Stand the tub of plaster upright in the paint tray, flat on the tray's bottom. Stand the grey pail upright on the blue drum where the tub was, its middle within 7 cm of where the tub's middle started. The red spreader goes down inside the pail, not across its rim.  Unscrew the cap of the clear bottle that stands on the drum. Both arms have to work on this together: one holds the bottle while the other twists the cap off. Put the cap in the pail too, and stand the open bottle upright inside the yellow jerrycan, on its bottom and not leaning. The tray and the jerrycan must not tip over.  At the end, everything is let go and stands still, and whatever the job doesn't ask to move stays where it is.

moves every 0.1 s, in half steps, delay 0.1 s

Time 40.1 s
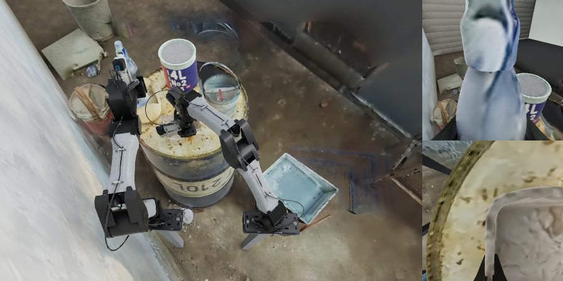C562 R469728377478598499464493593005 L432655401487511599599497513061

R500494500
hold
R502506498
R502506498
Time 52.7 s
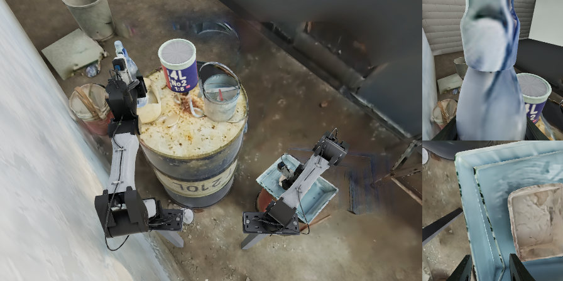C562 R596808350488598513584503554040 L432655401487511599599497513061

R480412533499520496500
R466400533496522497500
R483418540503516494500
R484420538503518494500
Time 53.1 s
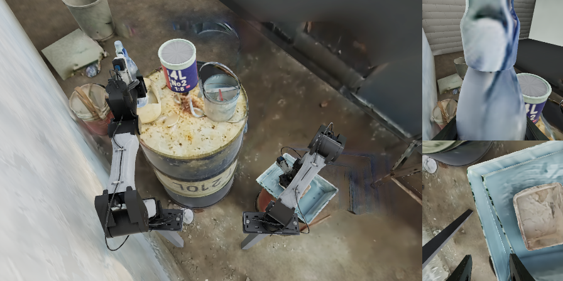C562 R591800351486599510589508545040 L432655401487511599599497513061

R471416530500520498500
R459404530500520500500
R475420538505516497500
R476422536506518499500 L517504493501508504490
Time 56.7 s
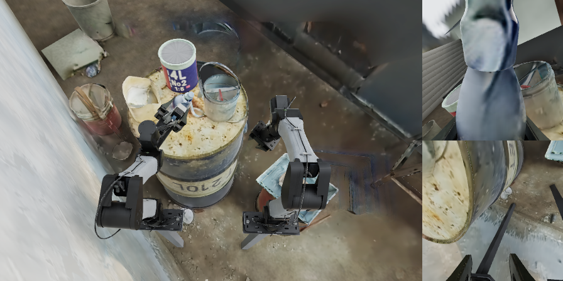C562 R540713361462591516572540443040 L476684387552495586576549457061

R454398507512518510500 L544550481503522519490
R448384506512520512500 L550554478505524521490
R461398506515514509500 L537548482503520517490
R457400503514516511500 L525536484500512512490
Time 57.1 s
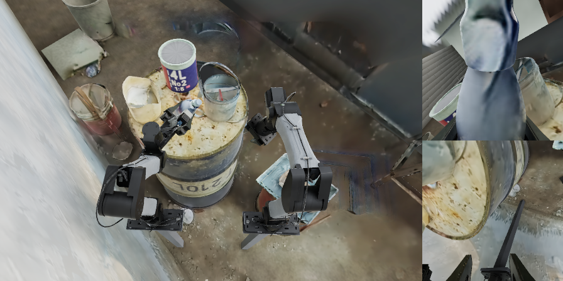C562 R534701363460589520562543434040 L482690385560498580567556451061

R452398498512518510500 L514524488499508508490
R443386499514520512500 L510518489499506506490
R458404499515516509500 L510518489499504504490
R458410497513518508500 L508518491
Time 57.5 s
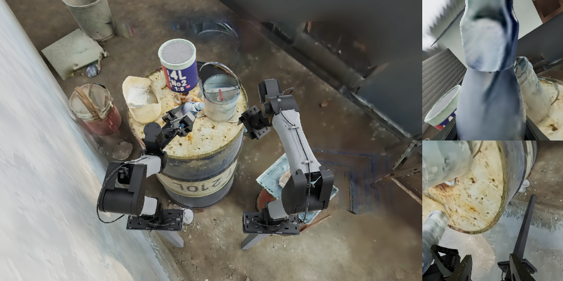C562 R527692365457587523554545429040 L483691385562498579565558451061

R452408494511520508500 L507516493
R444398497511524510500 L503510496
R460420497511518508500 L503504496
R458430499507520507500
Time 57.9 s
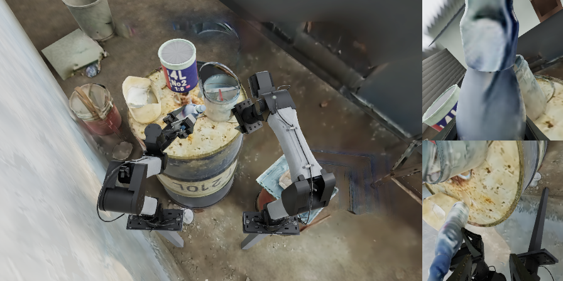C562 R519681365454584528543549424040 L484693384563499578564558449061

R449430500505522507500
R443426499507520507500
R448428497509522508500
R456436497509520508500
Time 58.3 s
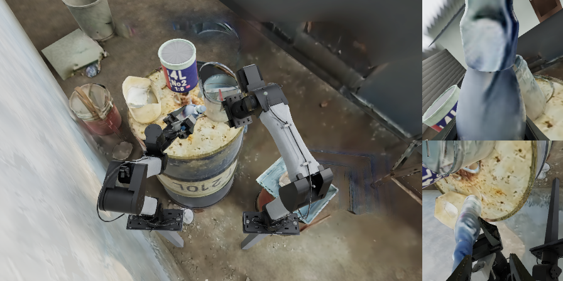C562 R510675366454583531533549419040 L484693383563499578563558449061

R460444497509518506500
R478452496510512504500
R481456495510510502500
R483456495512508502500
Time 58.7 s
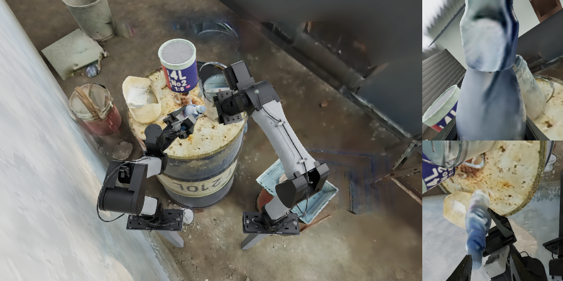C562 R503671367454582534524548416040 L484693383563499578563558449061

R479456492512506502500
R483456491512504502500
R485456491514504502500
R485456491514502502500
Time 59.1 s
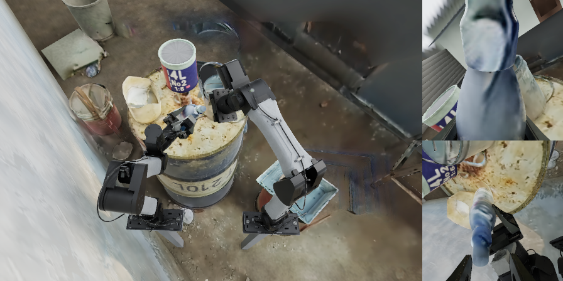C562 R500670368454582535520547414040 L484693383563499578563558449061

R485456491514502502500
R485456493514502502500
R491460490514500500500
R496462489514498500500
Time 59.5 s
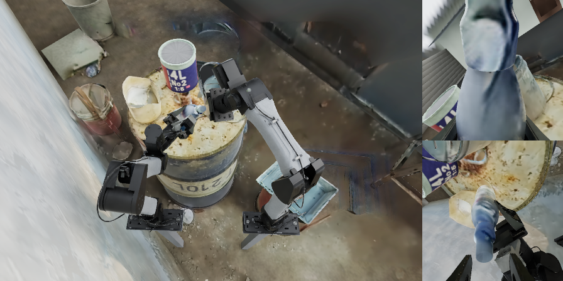C562 R497669368454582536517547413040 L484693383563499578563558449061

R500462490514498500500
R500462490514496498500
R500462490516496499500
R500464488514496498500
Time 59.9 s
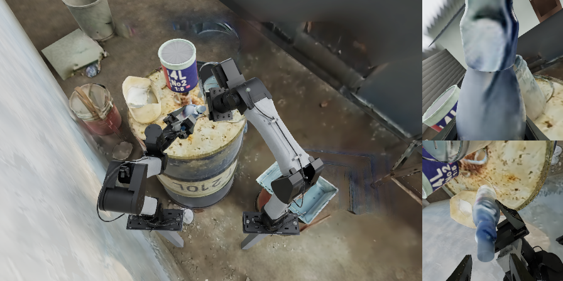C562 R497668368455581536516547413040 L484693383563499578563558449061

R502468488512496500500
R506470491512498502500
R506476491510498502500
R505484493506498501500
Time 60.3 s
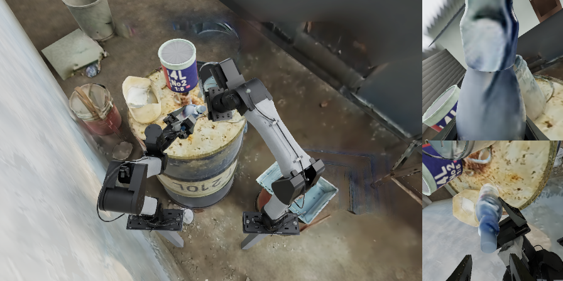C562 R497666368455580539516551415040 L484693383563499578563558449061

R500494498
hold
hold
R498504502
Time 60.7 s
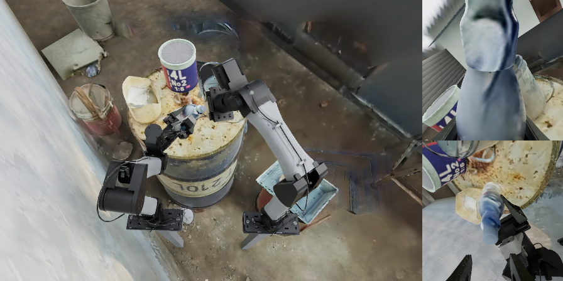C562 R497664367454579541517553417040 L484693383563499578563558449061

R498504502
R498504502
R498504502
R498504502
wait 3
R488518508
R479530515
R474546520498498498500
R477562516495500495500
R486558512493502495500
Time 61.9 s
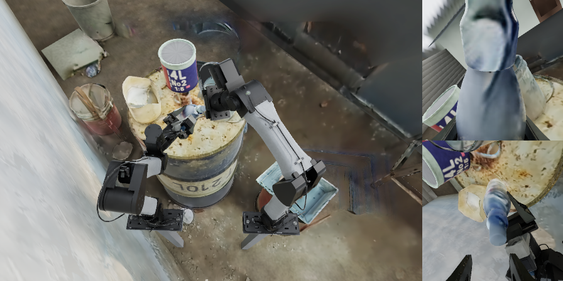C562 R494665369452577542517556419040 L484693383563499578563558449061

R493548507493502495500
R497540508495502495500
R497536506494502497500
R499536504495504495500
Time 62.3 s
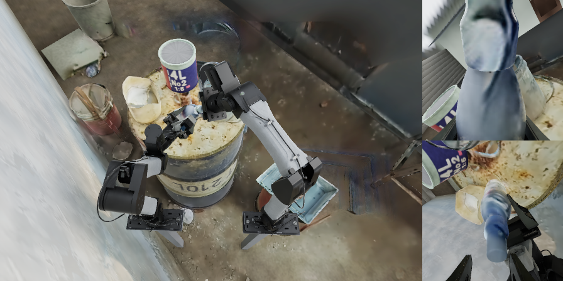C562 R492668371452577542518555419040 L484693383563499578563558449061

R500532502495504495500
R502530500494504497500
R502528502494502497500
R504528501494504497500
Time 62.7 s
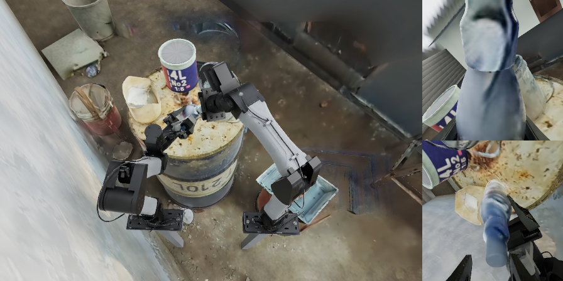C562 R491670371453578541519555418040 L484693383563499578563558449061

R504520501494502497460
R504512501496502497460
R502506500498502500476
R502506500498502500476
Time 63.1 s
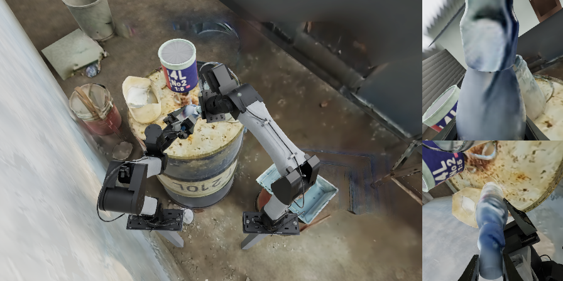C562 R491672371453579541519554418025 L484693383563499578563558449061

R502506500498502500476
R502504500520464479490
R502502500543426461490
R502500500562394443490
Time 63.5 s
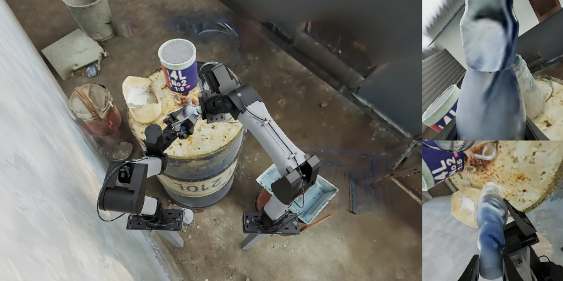C562 R491672371453579540525555421025 L484694383563500578563558449061

R504500499572376433490
R504500499577368430490
R504498501579364428490
R504496501579362428490
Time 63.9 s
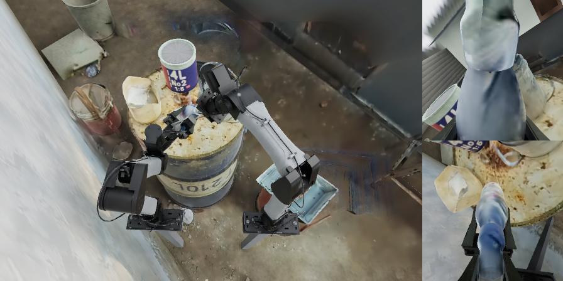C562 R491673371454580539575559469025 L484694384562500578564559450061

R502494500579362428490
R502492500579360428490
R500490500579360428490 L500496500
R500490502579360430490 L500496500
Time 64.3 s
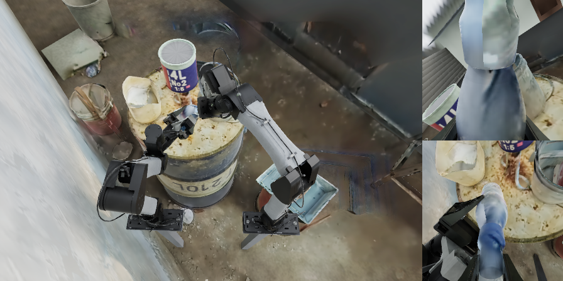C562 R492673370456581539587527541025 L484694384562500578563558449061

R498492502579360428490 L502494500
R498492502579360428490 L502494498
R496492499577360430490 L502494498
R496492499577360428490 L502494498
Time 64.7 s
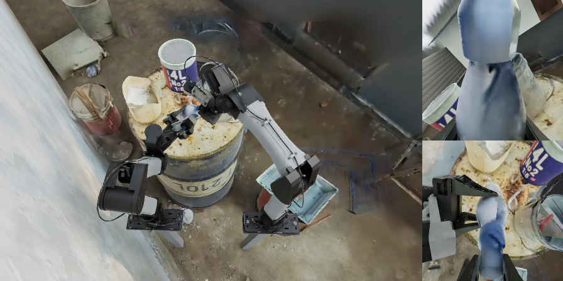C562 R493673371458581541543478588025 L484694384562500578564558449061

R494492497577358428490 L502494498
R494492497577358428490 L502494500
R495492495577358428490 L500494500
R500482490555396448490 L500494500
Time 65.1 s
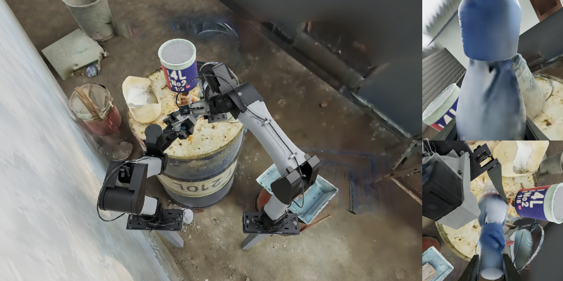C562 R494673371459581542470444578025 L484694383563500578563558449061

R505472483534434469490 L498496502
R505472485516464487490 L495500505
R502472490511480496490 L493498507
R499476492506488499490 L493498507
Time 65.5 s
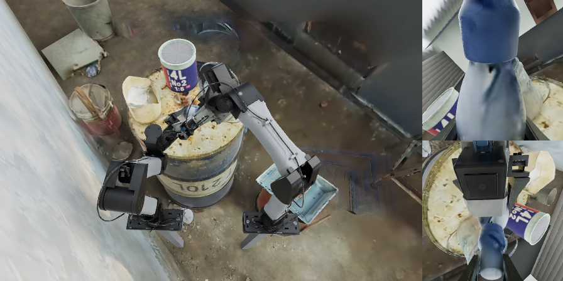C562 R494672371460581542438442553025 L485694382565499576562559447061

R499478492504490501490 L493498507
R499476492504492503490 L493498507
R497476493504494503490 L493498507
R497480493503494505490 L493500507
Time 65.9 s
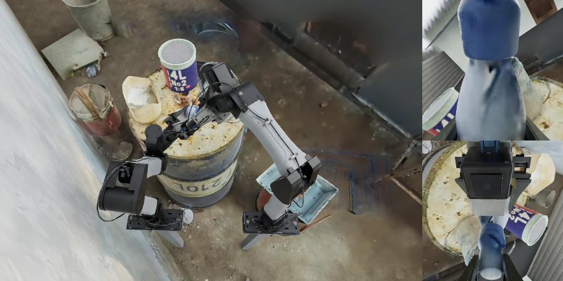C562 R495671370460581542435442550025 L485693382565499576562559448061

R497488493 L495500505
R496488497
R498490500 L505500497
R498490500 L507500497
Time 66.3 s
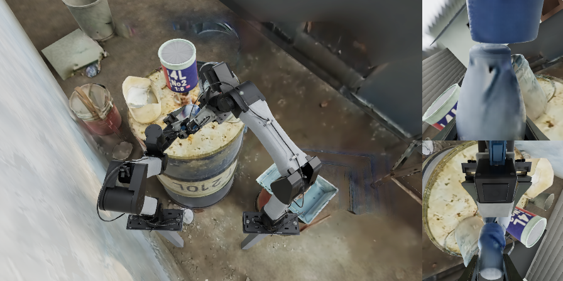C562 R494670369459582540434443549025 L484693384562499579564558450061

R500490500 L507500497
R502490502 L505500497
R502490500 L505500497
R500492500 L504500499
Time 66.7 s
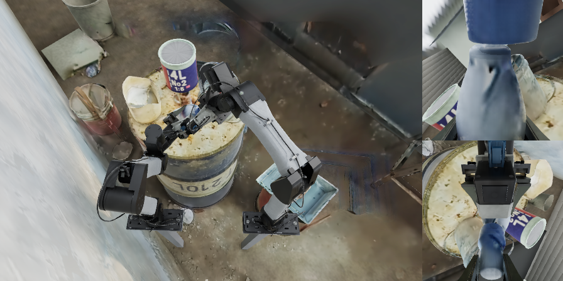C562 R494670369458582540434442549025 L484693384562499578564558450061

R500492500
R500494502
hold
hold
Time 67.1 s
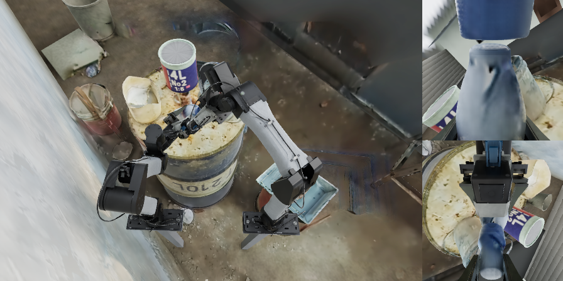C562 R494669369458581541435442548025 L484693383563499578563558449061

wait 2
R512482490
R524462480
R528466478493512507490
R529480487487524516490
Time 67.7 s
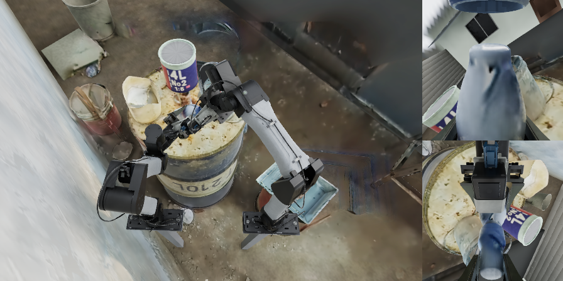C562 R495666367457580542435441548025 L484693383563499578563558449061

R528500490480534521490
R526514492474538524490
R524524492469540525490 L489478518499486492490
R523530494467542525490 L480456537501472484490
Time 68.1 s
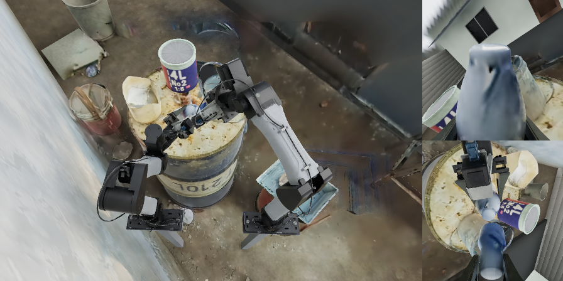C562 R500660366454577545451436559025 L484693384563499578563558449061

R515532494473530518490 L478456533501474484490
R515530492475530518490 L473446538501468480490
R517530493472532520490 L468440543502460478490
R524530492470538523490 L465424551505454472490
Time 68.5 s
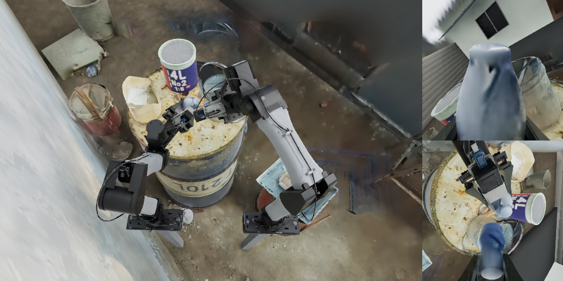C562 R503661366453575546469437571025 L482688390553497585572554457061

R524528492469540525490 L458416556507448471490
R524530492469542527490 L450422557503446468490
R524530492467542527490 L448430556501444468490
R524532492467542527490 L442442557499444467490
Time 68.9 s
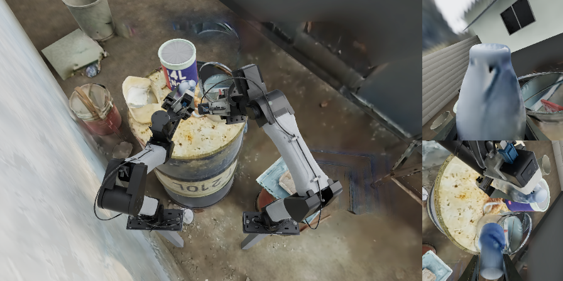C562 R507661365452573549492441580025 L479675399532489594586546476061

R523532494467542527490 L440452557499444469490
R523534494467542529490 L434460554497444469490
R523532494467542529490 L435462552497446471490
R523534494467540529490 L431464547499446471490
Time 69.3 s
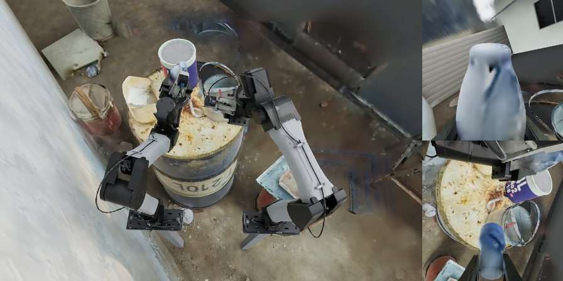C562 R511661364451570552520451585025 L470665411502487599594533502061

R521532493467540529490 L428466545501446472490
R523534494467540529490 L424474542501446472490
R521534493467542529490 L420480539501446472490
R523534494469542529490 L413486538500446474490
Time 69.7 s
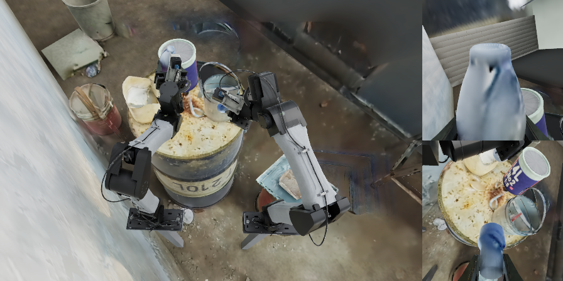C562 R514661363451569554541463584025 L461659419479488597594524524061

R523534494469542529490 L409488536500446474490
R525534494467542529490 L401492532500444476490
R523536496467542529490 L402496528502444476490
R523536496467542529490 L403500524504446476490
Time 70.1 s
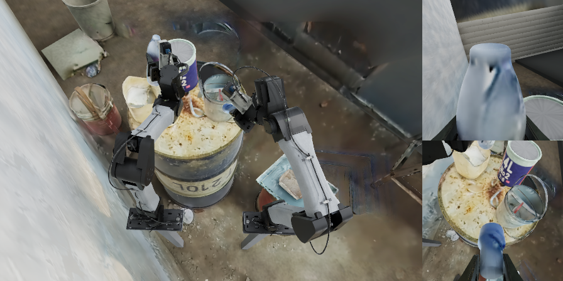C562 R518661362452567557561479576025 L449656426453493588587515547061

R523538496467542529490 L403506522504446478490
R516536499474530520490 L431508511505462485490
R508534499480518513490 L438508508505464485490
R504534501485508506490 L442510509504466487490
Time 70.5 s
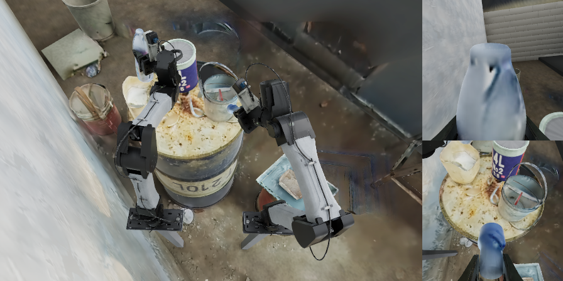C562 R521662361454566559576494565025 L436656431434497575575509566061

R504534501488506502490 L441508512506466487490
R502534500488504500490 L455512505504474490490
R502532500488502500490 L461516502501476492490
R502526502490502498490 L467512503503478492490
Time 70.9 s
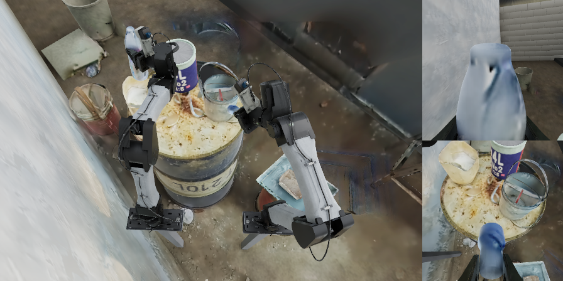C562 R521663361454567559577498563025 L428656433424499565565505576061

R502520502494500499490 L467512505503480492490
R500516502 L467514503503482492490
R500512502 L469516503503482494490
R500504502 L473514504503484494490
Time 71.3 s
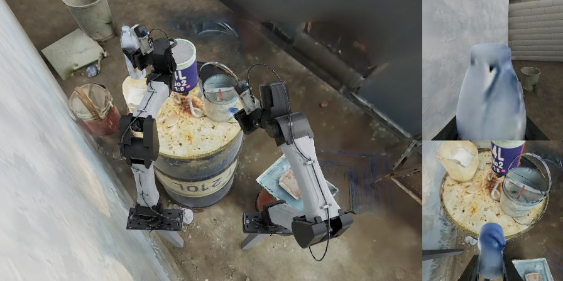C562 R522665361454568557578499563025 L424656435419501559559503581061

L475516504501484494490
L475516502501484494490
L480514499503488496490
L486512498503490496490
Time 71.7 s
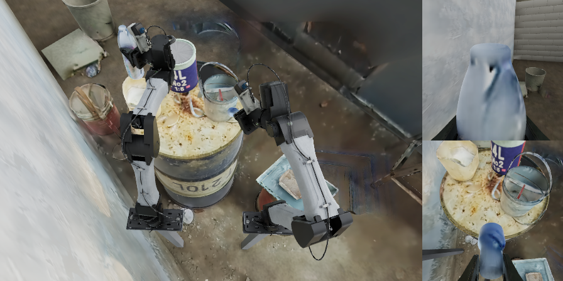C562 R522666361454569557578500563025 L422656436416502555555501584061

L490512498500492498490
L492512499500494498490
L492516499
L492516499
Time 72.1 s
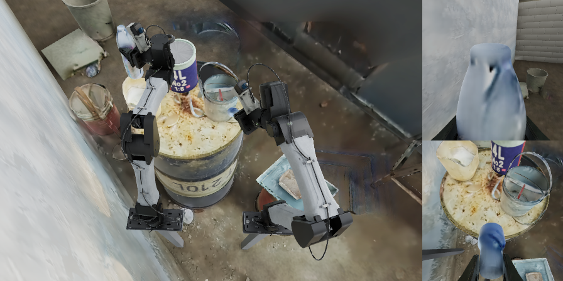C562 R522666361454569557578500563025 L421655435415502553553500585061

L492516501
L494512501
L496508499
hold
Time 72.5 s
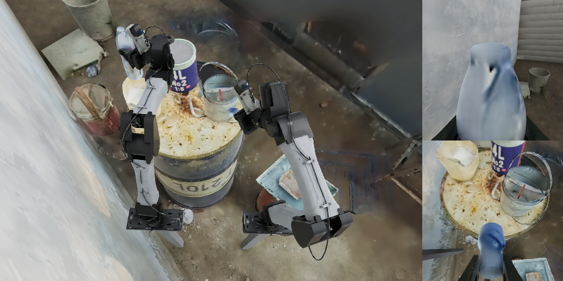C562 R522666361454569557578500563025 L420657435414502552552500586061

hold
hold
L500528500
L498554500
L498584502
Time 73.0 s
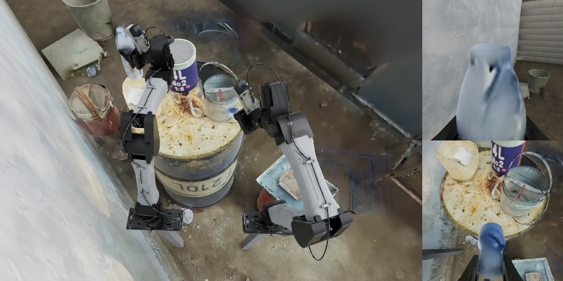C562 R522666361454569557578500563025 L420657435414501552552498586061

L495606503490500500490
L495610503490500500490
L497610504492502501490
L498608502492502501490
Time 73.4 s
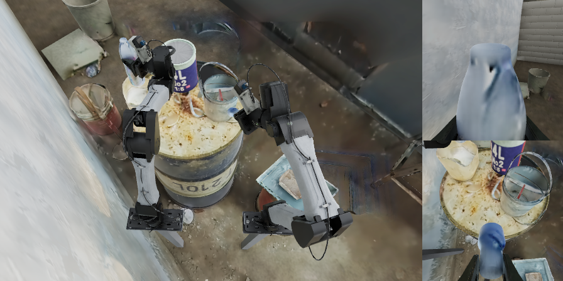C562 R522666361454569557578500563025 L419670435414501551551497586061

L498606502491502503490
L498606502491502503490
L498604502489502502490
L498580500488502502490
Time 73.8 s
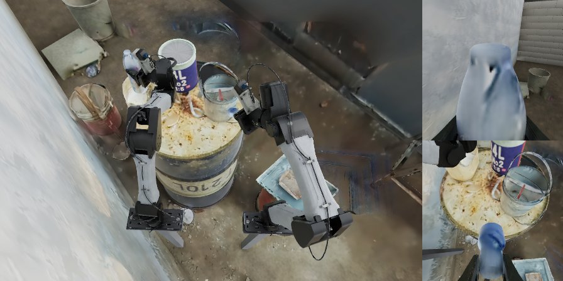C562 R522666361454569557578500563025 L418683436414500551551495586061

L498570498489502502490
L499560496494502501490
L498562498492502501490
L498564498489502502490
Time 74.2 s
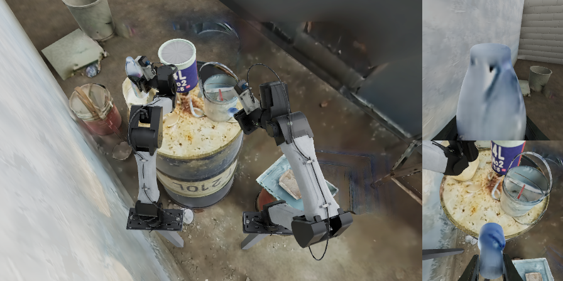C562 R522666361454569557578500563025 L418691436414501550550496586061

L501558496491502503490
L501550496492502501490
L501544494490502500490
L501542494492504501490
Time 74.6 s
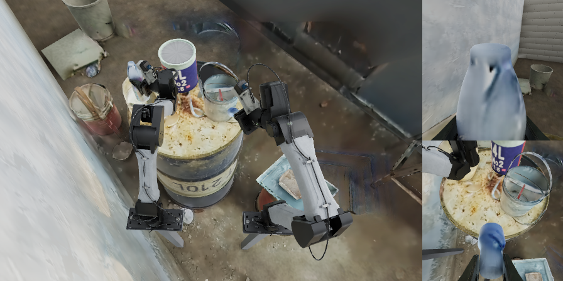C562 R522666361454569557578500563025 L418697436414501550550497586061

L501544494492504501490
L501546496492502501490
L503542496492504501490
L501532496494504501490
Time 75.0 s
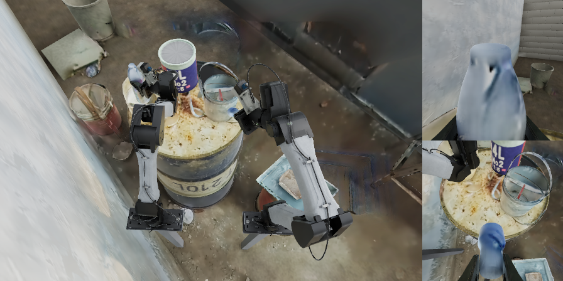C562 R522666361454569557578500563025 L418700436414502550550498587061

L503524496
L503524496496504501490
L503524496494504501490
L503526496494504501490
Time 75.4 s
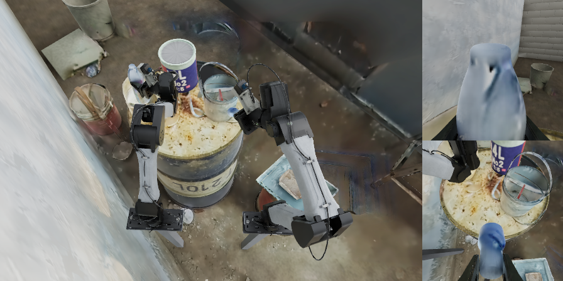C562 R522666361454569557578500563025 L418701436414501550550497586061

L502522498494502501490
L502514500
L502504500
hold
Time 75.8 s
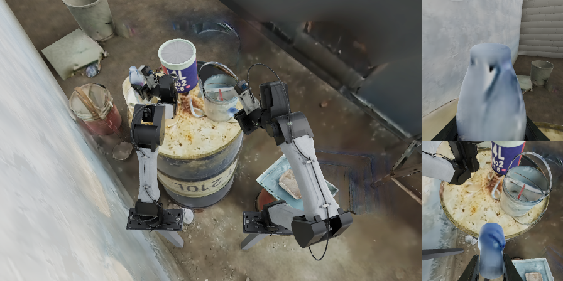C562 R522666361454569557578500563025 L418704435414503551551500586061

hold
hold
L500500500500500500514
hold
L500500500500500500511
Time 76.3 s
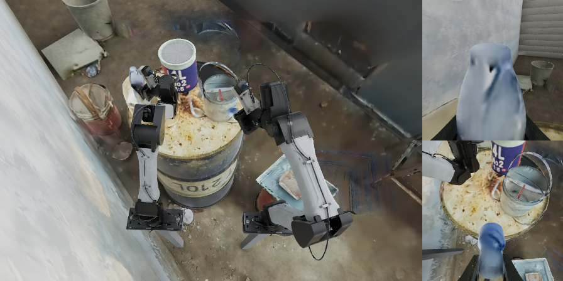C562 R522666361454569557578500563025 L418704435414502551551499586068

hold
L500502500498500502508
L500500500498500502508
L502480498
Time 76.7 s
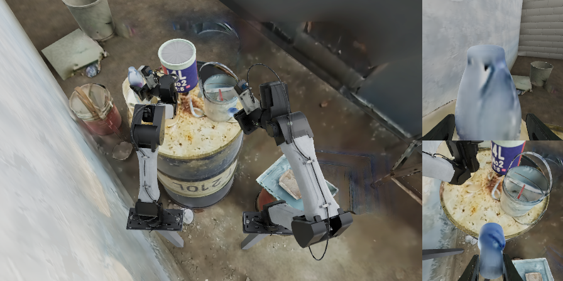C562 R522666361454569557578500563025 L418703435414502551551499586079

L505458497
L523420486500500500506
L540376476506500499506
L554360466512500498500
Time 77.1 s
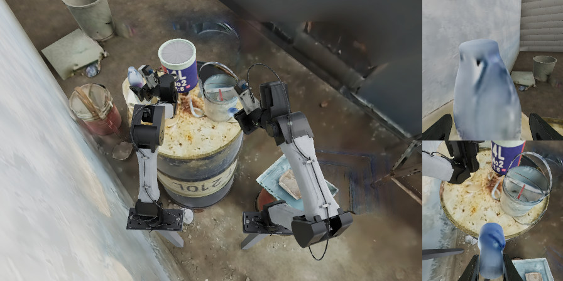C562 R522666361454569557578500563025 L419701435414505551552506585087

L563374460516498499500
L562404458512496498500
L556430455506494499500
L561454460496508499500
